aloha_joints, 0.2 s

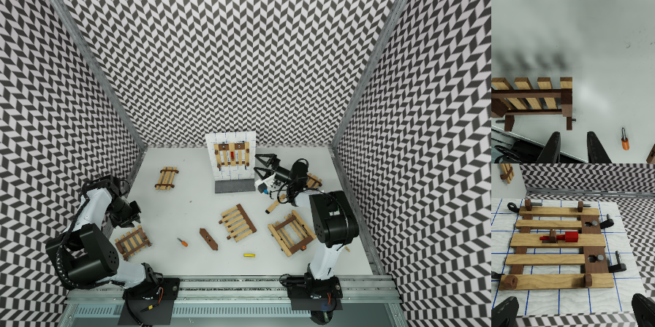R joints 9 105 50 63 -52 -87, 428 -102 230, 49 87 8, -9 -4 99, 92. L joints 25 86 64 -70 1 -13, 219 401 103, -4 -5 -100, 62 -79 2, 21. Camera -113 -59 887, 63 1 -77, 0 -100 -1
[0.442, 1.494, 1.118, -1.229, 0.020, -0.228, 0.23, 0.157, 1.841, 0.881, 1.107, -0.909, -1.517, 1.00]

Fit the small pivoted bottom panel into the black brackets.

[0.454, 1.509, 1.096, -1.248, 0.010, -0.218, 0.22, 0.157, 1.841, 0.881, 1.107, -0.909, -1.517, 1.00]
